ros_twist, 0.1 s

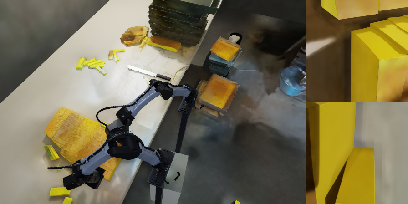R 251 208 19, 0 17 -98, -9 -98 -17, 10. L 271 429 27, -3 -33 -94, -8 -94 33, 0. Camera -130 682 1187, 24 -56 -79, -92 -39 0

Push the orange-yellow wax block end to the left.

right_twist: {linear: {x: 0.005, y: -0.001, z: -0.008}, angular: {x: 0.00, y: 0.00, z: 0.00}}
right_gripper: {position: 0.010}
left_twist: {linear: {x: 0.000, y: 0.000, z: 0.000}, angular: {x: 0.00, y: 0.00, z: 0.00}}
left_gripper: {position: 0.000}
